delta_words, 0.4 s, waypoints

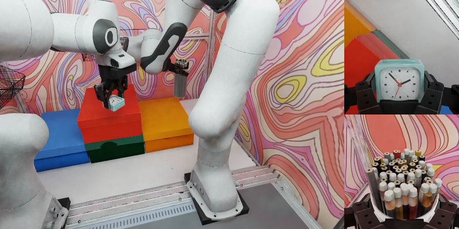R 50 324 968, 73 49 47, 53 2 -85, 73. L -219 332 645, -6 100 5, -52 1 -86, 59. Camera 644, 0 52 86, 100 0 0

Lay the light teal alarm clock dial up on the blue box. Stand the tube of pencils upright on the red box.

R left 133 up 87 near 38 ccw 29 tipright 2 L left 173 up 14 away 12 tipnear 1 ccw 26 tipright 7 close 23
